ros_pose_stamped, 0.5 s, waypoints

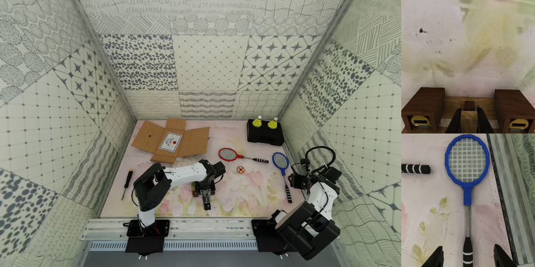R 210 -458 103, 56 -7 -83, -14 -99 -1, 52. L 161 31 40, -9 2 -100, -12 99 3, 16. Camera -94 53 859, 63 0 -77, 0 -100 0
right_pose: {position: {x: 0.2101, y: -0.4576, z: 0.1032}, orientation: {x: 0.953, y: -0.069, z: 0.293, w: 0.018}}
right_gripper: {position: 0.0521}
left_pose: {position: {x: 0.1606, y: 0.0312, z: 0.0395}, orientation: {x: 0.062, y: -0.997, z: -0.011, w: 0.043}}
left_gripper: {position: 0.0159}

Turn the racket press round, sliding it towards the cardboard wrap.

right_pose: {position: {x: 0.2101, y: -0.4574, z: 0.1031}, orientation: {x: 0.954, y: -0.069, z: 0.292, w: 0.017}}
right_gripper: {position: 0.0525}
left_pose: {position: {x: 0.1610, y: 0.0293, z: 0.0402}, orientation: {x: 0.065, y: -0.997, z: -0.008, w: 0.041}}
left_gripper: {position: 0.0322}
